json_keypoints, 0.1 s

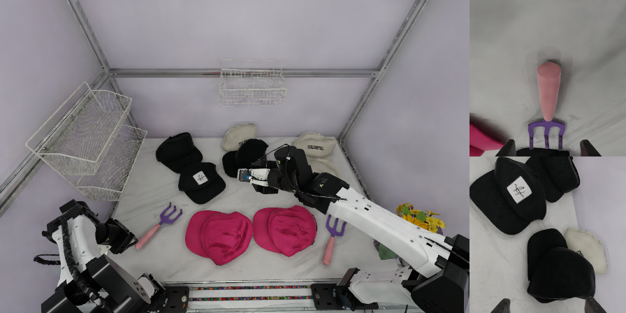R 325 -15 257, 60 55 -57, 74 -12 66, 54. L 169 413 98, 22 -18 -96, 57 82 -2, 46. Camera -56 60 796, 64 -1 -76, -1 -100 1
{"right": {"points": [252.1, -81.4, 325.9, 297.1, -10.4, 232.6, 352.0, -19.5, 281.6]}, "left": {"points": [142.5, 434.2, 213.3, 187.6, 439.5, 97.4, 149.8, 385.7, 99.0]}}

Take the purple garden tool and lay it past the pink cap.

{"right": {"points": [252.2, -81.3, 326.0, 296.6, -10.4, 232.1, 352.5, -19.6, 281.8]}, "left": {"points": [143.1, 433.4, 220.4, 189.1, 440.4, 104.9, 151.1, 386.1, 105.5]}}
